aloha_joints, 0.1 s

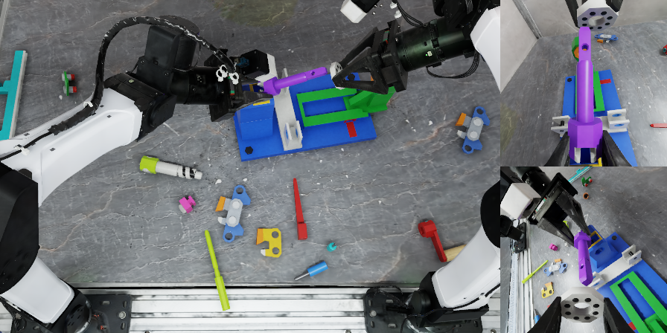R joints 4 106 98 -76 -53 -52, 354 -148 230, 0 80 -60, 85 -31 -42, 39. L joints -30 102 66 -1 39 40, 360 -24 170, 22 -86 -45, -97 -13 -21, 29. Camera 3 6 815, 32 -1 -95, -1 -100 1
[-0.522, 1.783, 1.150, -0.025, 0.689, 0.698, 0.31, 0.071, 1.857, 1.716, -1.332, -0.924, -0.915, 0.42]

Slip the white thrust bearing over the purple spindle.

[-0.521, 1.777, 1.150, -0.029, 0.688, 0.700, 0.00, 0.069, 1.897, 1.753, -1.314, -1.009, -0.932, 0.00]
